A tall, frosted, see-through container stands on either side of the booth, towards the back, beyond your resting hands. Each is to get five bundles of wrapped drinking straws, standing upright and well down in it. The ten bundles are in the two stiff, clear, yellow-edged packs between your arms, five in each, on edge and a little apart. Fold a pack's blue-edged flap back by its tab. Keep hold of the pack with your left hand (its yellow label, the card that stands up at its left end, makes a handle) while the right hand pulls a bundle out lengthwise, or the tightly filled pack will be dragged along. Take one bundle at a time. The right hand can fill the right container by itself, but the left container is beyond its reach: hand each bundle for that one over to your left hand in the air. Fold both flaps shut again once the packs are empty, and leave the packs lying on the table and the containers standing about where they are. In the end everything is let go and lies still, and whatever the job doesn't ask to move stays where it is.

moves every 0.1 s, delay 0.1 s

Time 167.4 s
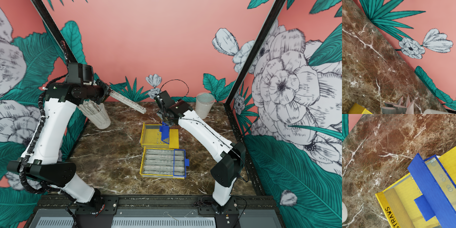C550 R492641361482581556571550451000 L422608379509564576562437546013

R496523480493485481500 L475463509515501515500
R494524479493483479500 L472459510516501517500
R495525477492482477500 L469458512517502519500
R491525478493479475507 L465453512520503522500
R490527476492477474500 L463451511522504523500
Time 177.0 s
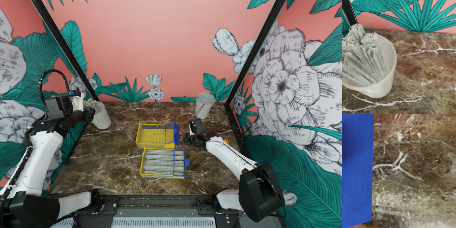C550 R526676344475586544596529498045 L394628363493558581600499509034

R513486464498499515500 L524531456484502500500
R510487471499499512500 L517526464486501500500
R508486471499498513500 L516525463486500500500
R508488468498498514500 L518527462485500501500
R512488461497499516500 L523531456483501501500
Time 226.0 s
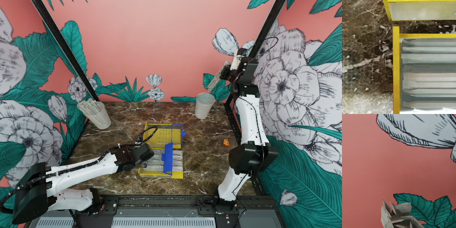C550 R575588407501516599598518496010 L459682318500591542600501496005

R496528515490499497504
R495540520488498496500
R495546521488498495500
R498550517490498495500
R500549512493499495500
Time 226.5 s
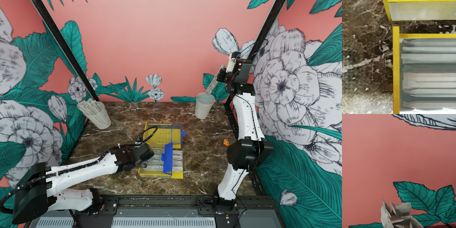C550 R573598411499526597599516497008 L459682318500591542600501496005

R500544509495500495500
R501538508498500495500
R501526509502499494500
R502524509504499494500
R502526509503500495500
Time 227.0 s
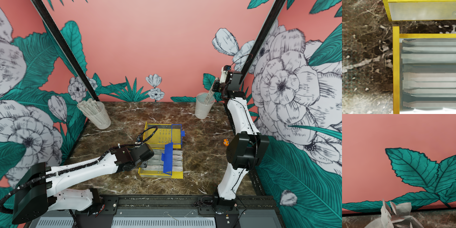C550 R573622414499538593599512496008 L459682318500591542600501496005

R503528509503500495500
R503530510503500496500
R502523509503500496500
R503527509503500497500
R503532508503500497500
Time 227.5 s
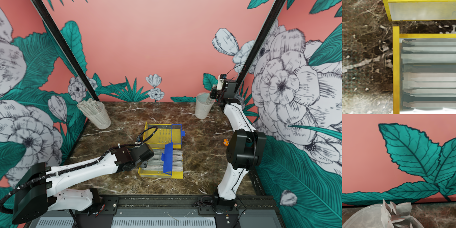C550 R573634415500538592599509496008 L459682318500591542600501496005

R503534507502500498500
R504532507
R508520508503500500500
R513513507503500502500
R511509507503500502500
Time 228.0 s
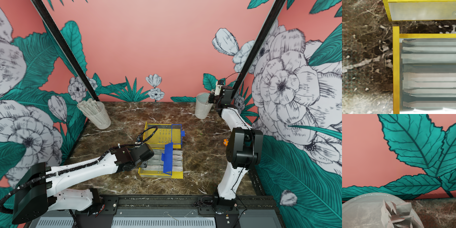C550 R573643415500538593600509496008 L459682318500591542600501496005

R509509506
R505510505500499501515
R502511504499499501515
R502512504499499501510
R502512504
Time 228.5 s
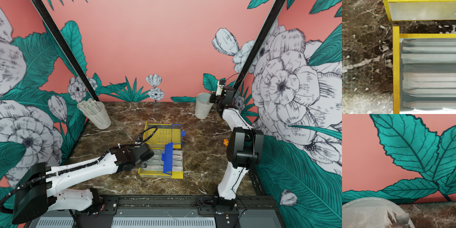C550 R575642415500535593599510496022 L459682318500591542600501496005

R502511504
R502508502
R501486501494504504500
R500465501489508508500
R501453495484512511500
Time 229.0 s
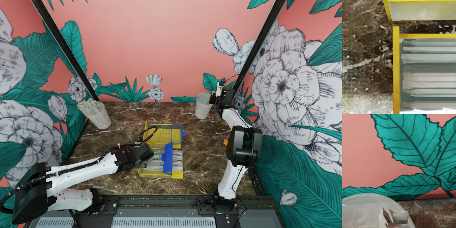C550 R576643417500540592599514494022 L459682318500591542600501496005

R504454485481515513500
R499485465477514513500
R496517451473513512500
R494536441472511511500
R494522446479509508500
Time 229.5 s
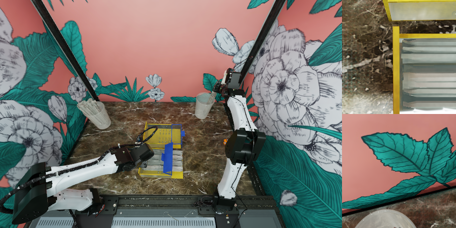C550 R577633411505556583594526477022 L459682318500591542600501496005

R489504447486509506500
R485495450491509505500
R481500447490509506500
R484501456491507505500
R487505457491508504500
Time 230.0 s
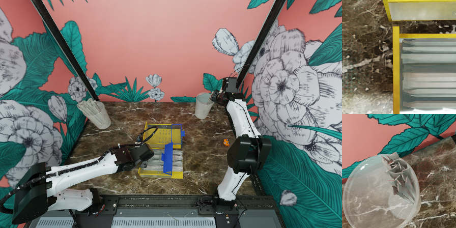C550 R571638396506568573589531465022 L459682318500591542600501496005

R487508456490508504500
R484512449489509505500
R486505457491507504500
R487504456491508504500
R487505455491508504500
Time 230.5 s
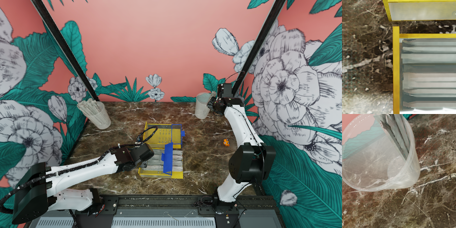C550 R566643384505575566584533456022 L459682318500591542600501496005

R485511449489509504500
R488508455490507503500
R489508456490508503500
R489510454489509504500
R486514447488509504500
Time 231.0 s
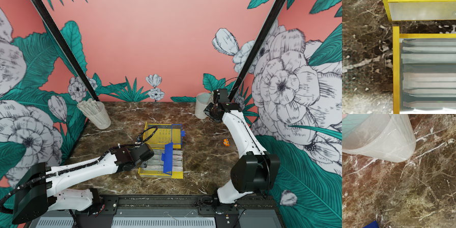C550 R560647372504581559577535447022 L459682318500591542600501496005

R489511454489507503500
R489510454489507503500
R489511454489508504500
R485515448487508505500
R488512453488506504500
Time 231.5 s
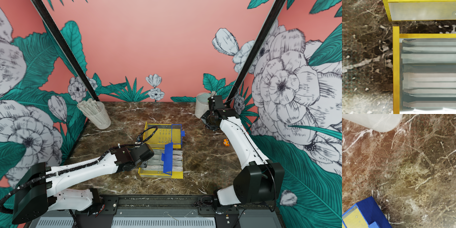C550 R552654358501587549569535436022 L459682318500591542600501496005

R488512453488507504500
R488514451488507504500
R484517445486507505500
R489513453488506504500
R489512453488507504500
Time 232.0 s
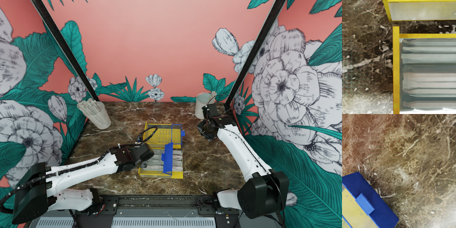C550 R546659344497592540561533428022 L459682318500591542600501496005

R488514451487507505500
R485518445485508505500
R489514453486506504500
R489514454485508505500
R487515453484509506500
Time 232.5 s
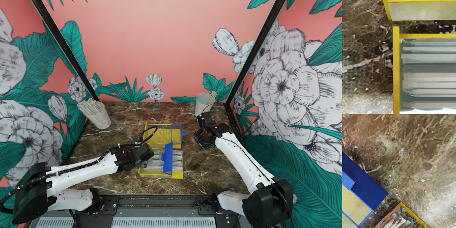C550 R540664334492595531553531421022 L459682318500591542600501496005

R484519448482509506500
R479519447481510508500
R477519450480512509500
R483515458483510507500
R485515463482511507500
